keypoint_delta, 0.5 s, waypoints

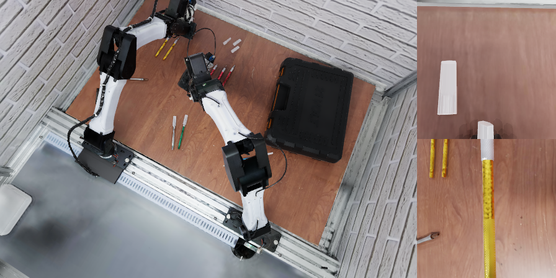R -77 792 431, -34 77 53, 78 55 -30, 6. L -80 890 746, 34 76 55, 88 -5 -47, 10. Camera 908, 0 97 26, 100 0 0

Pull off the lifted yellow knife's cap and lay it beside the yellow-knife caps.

R509495500510503502500495505 L498510509507495506477493518
